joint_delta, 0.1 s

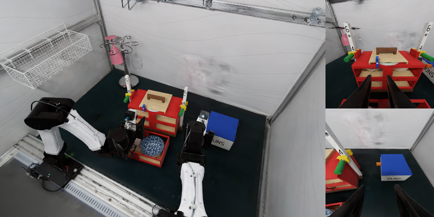R joints 15 61 33 1 12 5, 348 -245 193, 90 3 -43, 4 -100 1, 66. L joints -67 105 41 64 -75 0, 293 31 182, 99 14 0, 14 -99 -1, 34. Camera -134 -299 817, 61 30 -73, 44 -90 0

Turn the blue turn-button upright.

R500500500500500500499 L482484483493480488501
